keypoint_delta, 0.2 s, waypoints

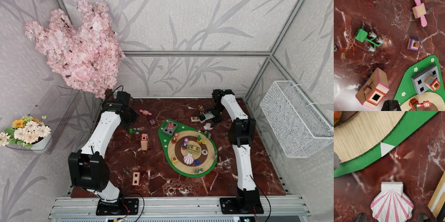R 284 831 595, -23 97 -11, -41 1 91, 53. L -182 693 505, 12 90 42, 69 -39 61, 0. Camera 882, 0 77 64, 100 0 0

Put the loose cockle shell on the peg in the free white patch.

R489504493501501496496500504 L500500500500500500500500500
